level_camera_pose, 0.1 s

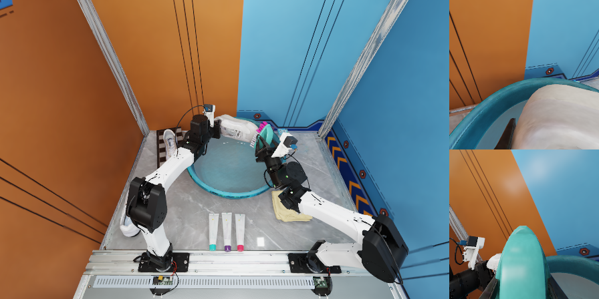R 148 515 484, -24 -26 93, 84 43 34, 44. L -41 584 650, 35 26 90, 94 -9 -34, 15. Camera 882, 0 77 64, 100 0 0
R537629371476474593584543534044 L490646412535526590594491466015

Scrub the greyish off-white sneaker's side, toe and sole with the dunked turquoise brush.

R535635371472482594586539533034 L488642413533521592594487469000
